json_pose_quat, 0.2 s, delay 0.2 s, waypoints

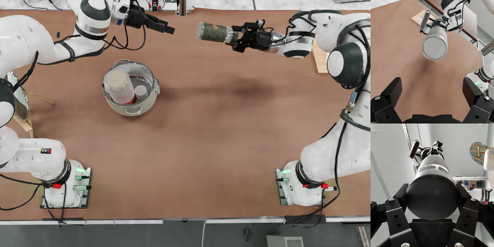R 509 -189 345, -7 95 30, -15 29 -95, 66. L 479 52 414, 7 -88 -47, -81 -32 50, 88. Camera -223 -5 1148, 39 0 -92, 0 -100 0
{"right": {"position": [0.509, -0.189, 0.345], "rotation": [0.802, -0.591, 0.017, 0.084], "gripper": 0.066}, "left": {"position": [0.479, 0.052, 0.414], "rotation": [0.447, 0.771, -0.372, 0.259], "gripper": 0.088}}

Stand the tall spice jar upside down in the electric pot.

{"right": {"position": [0.513, -0.159, 0.359], "rotation": [0.814, -0.574, 0.013, 0.082], "gripper": 0.026}, "left": {"position": [0.499, 0.008, 0.416], "rotation": [0.501, 0.750, -0.333, 0.275]}}
